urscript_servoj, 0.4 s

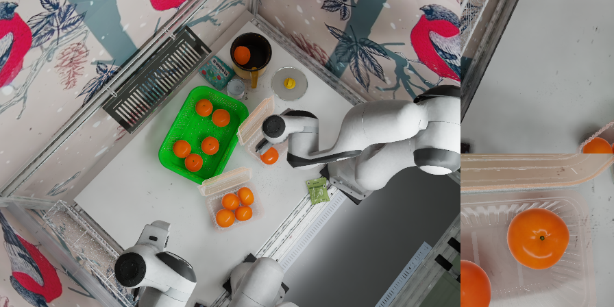R joints 27 -20 1 -165 -16 136 91, 285 -182 184, -4 -24 -97, -10 -97 24, 76. L joints 12 -46 4 -143 2 97 34, 299 396 452, 0 -1 -100, 42 -91 1, 0. Camera 211 190 1523, 12 -14 -98, -74 -67 1
servoj([0.4706, -0.3470, 0.0157, -2.8854, -0.2756, 2.3675, 1.5856]) # right
rq_move(8) # right
servoj([0.2059, -0.7984, 0.0648, -2.4912, 0.0419, 1.6978, 0.5981]) # left
rq_move(255) # left

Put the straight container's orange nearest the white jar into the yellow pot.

servoj([0.3845, 0.0104, 0.0481, -2.7524, -0.5514, 2.4772, 1.8101]) # right
rq_move(7) # right
